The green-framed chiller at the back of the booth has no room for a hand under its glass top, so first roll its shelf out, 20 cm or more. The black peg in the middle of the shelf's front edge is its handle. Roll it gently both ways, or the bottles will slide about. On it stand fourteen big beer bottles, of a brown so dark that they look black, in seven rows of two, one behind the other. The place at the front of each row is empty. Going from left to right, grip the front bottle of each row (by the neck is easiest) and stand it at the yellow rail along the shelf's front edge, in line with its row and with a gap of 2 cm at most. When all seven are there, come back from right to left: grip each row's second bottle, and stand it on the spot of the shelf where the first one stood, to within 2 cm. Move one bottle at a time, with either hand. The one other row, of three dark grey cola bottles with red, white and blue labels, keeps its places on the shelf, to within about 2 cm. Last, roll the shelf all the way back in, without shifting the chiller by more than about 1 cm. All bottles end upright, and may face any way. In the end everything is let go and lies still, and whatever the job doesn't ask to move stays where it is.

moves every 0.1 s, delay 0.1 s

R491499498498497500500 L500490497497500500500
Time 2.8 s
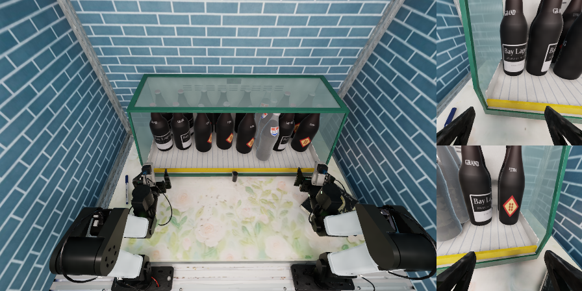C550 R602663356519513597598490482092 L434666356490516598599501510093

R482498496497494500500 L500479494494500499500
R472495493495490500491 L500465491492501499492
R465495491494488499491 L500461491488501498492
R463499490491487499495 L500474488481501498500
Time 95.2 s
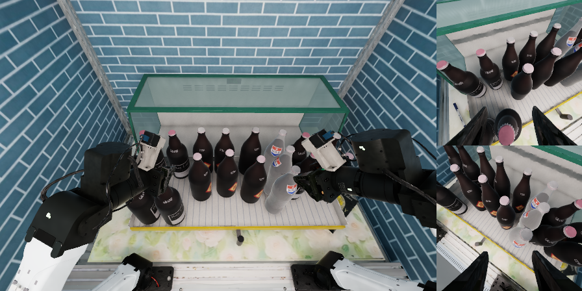C550 R557603314462571559583499555059 L465606325536555575590500457060

L527508516493505502500
L521505512494504501500
L516503506495503501500
L513501503496502501500
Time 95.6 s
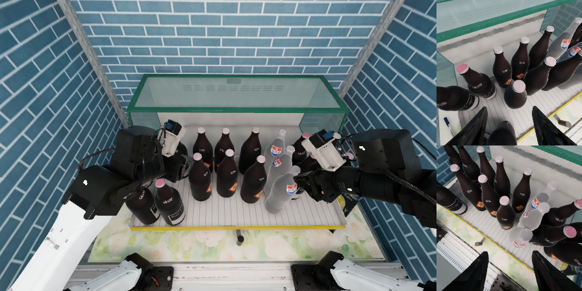C550 R557603314462571559583499555059 L475607334540557572587501451060

L512504500495502501500
L508508498494502502500
L504512497492501503500
L502514496491500503500
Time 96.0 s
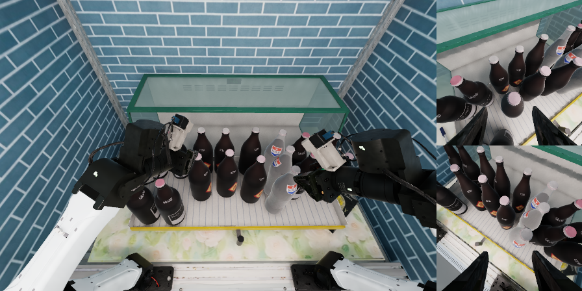C550 R557603314462571559583499555059 L478605336542555572586501449060

L502516495491501504500
L502518494490501504500
L503518493490501504500
L502517492491501504500
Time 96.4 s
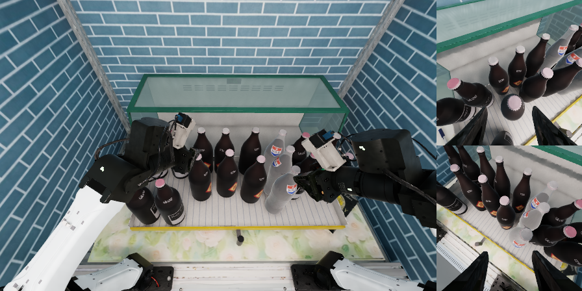C550 R557603314462571559583499555059 L480607339542557571586501449060

L500514491492501503500
L498512490492500503500
L497513489492500503500
L497513489492500503500
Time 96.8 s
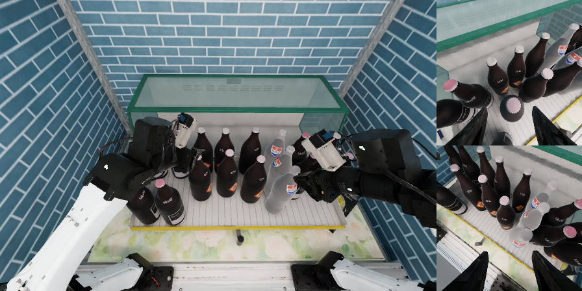C550 R557603314462571559583499555059 L481607339542557571586501448060

L497514489492500503500
L497514489492500504500
L497513490492500503500
L496511491493500503500
L496510493494500502500
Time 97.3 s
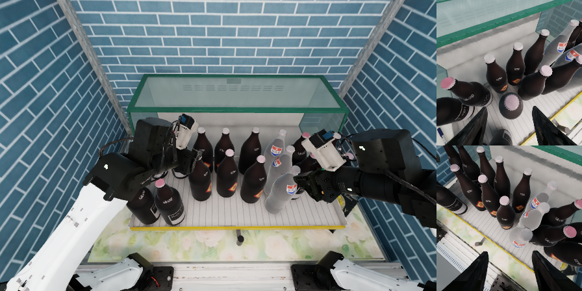C550 R557603314462571559583499555059 L481608338542559569585500448060

L497507495496500502500
L498504498
hold
hold
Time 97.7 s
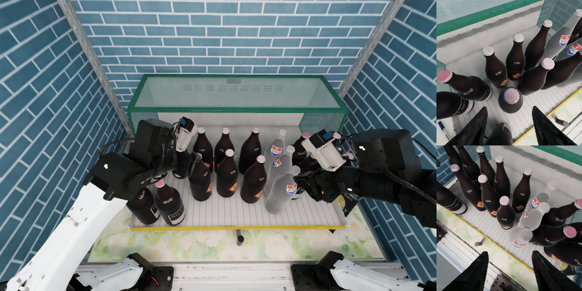C550 R557603314462571559583499555059 L480611336540563566585500448060

hold
L501498501
hold
hold
hold
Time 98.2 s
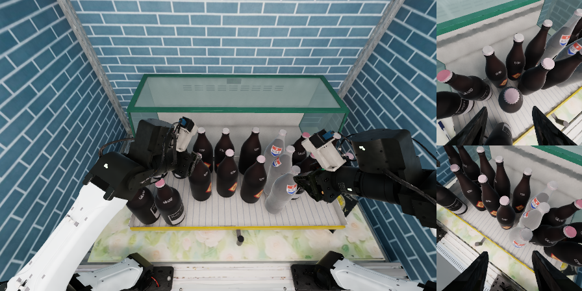C550 R557603314462571559583499555059 L480611336540563566585500448060

hold
L503508504499500501500
L505517507497500502500
L508530512494500503500
L511541514492500504500
L509535511494500504500
L508529509495501503500
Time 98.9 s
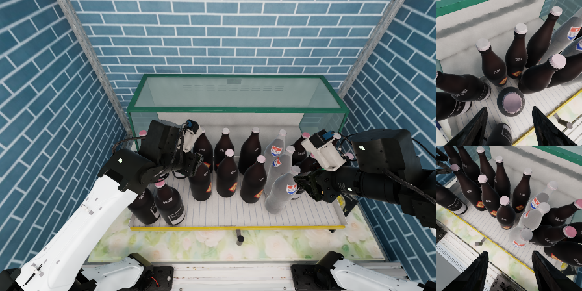C550 R557603314462571559583499555059 L482620340537570561585500448060

L508523508497501502500
L506516506498501501494
L504513504498500501494
L502506501500500500460
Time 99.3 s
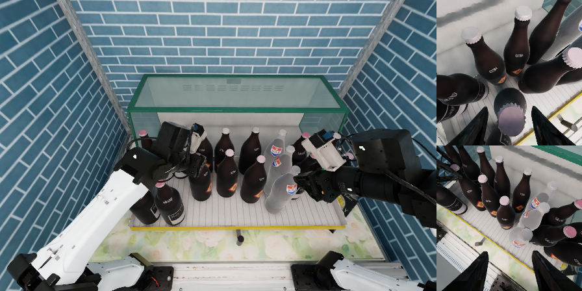C550 R557603314462571559583499555059 L484625342536572559585500448055

L501502500501500500460
L501502499500501500464
L500503500500500500475
L502480502508500496475
